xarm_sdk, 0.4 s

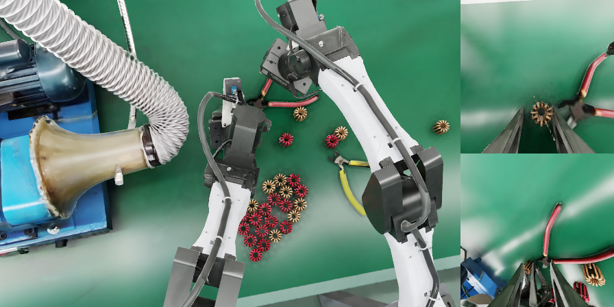R 552 -162 69, 29 23 -93, -67 -64 -37, 37. L 525 -65 14, 74 -18 -65, -25 -97 -1, 40. Camera 234 43 1012, 20 -7 -98, -34 -94 0
right.set_servo_cartesian([551.7, -162.0, 68.9, -158.5, -1.7, -47.1])
right.set_gripper_position(343)
left.set_servo_cartesian([524.7, -64.7, 14.1, -178.8, -49.5, -15.2])
left.set_gripper_position(368)

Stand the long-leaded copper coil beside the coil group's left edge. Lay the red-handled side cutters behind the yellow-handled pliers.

right.set_servo_cartesian([551.5, -162.0, 68.8, -158.6, -1.7, -47.1])
right.set_gripper_position(346)
left.set_servo_cartesian([519.8, -66.5, 43.8, -179.6, -49.6, -16.9])
left.set_gripper_position(376)
